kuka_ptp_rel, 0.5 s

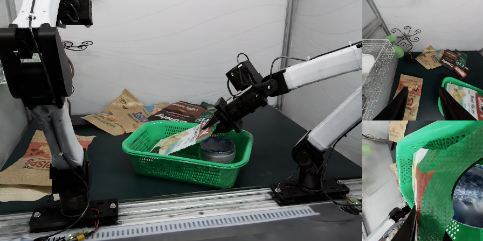R joints 46 56 31 -17 -11 74, 184 -66 140, 37 66 -66, -21 -63 -75, 15. L joints -4 65 102 -68 0 0, 277 293 440, 85 -4 -52, -5 -100 0, 56. Camera -674 168 507, 92 -16 -36, -17 -98 0

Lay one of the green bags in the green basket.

R: PTP_REL {A1 0.19, A2 0.11, A3 0.21, A4 -0.26, A5 0.24, A6 0.02}
R: GRIP(48.5)
L: GRIP(55.8)
